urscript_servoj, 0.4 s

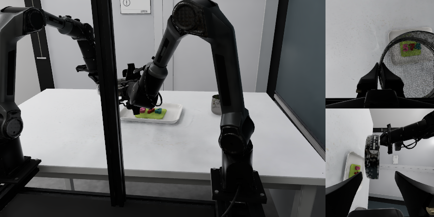R joints 70 101 -39 52 -60 -112, 283 24 180, 92 38 -13, 11 8 99, 77. L joints -13 109 -86 -4 53 -10, 430 182 145, 33 -12 -94, -18 -98 6, 7. Camera -580 -208 442, 92 13 -36, 13 -99 -1
servoj([1.2214, 1.7632, -0.6754, 0.9111, -1.0473, -1.9507]) # right
rq_move(68) # right
servoj([-0.2348, 1.8980, -1.4959, -0.0742, 0.9188, -0.1768]) # left
rq_move(237) # left

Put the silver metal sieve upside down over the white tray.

servoj([1.2217, 1.7678, -0.6741, 0.9036, -1.0602, -1.9458]) # right
rq_move(65) # right
servoj([-0.2202, 1.8980, -1.5432, -0.1247, 0.9290, -0.1273]) # left
rq_move(255) # left
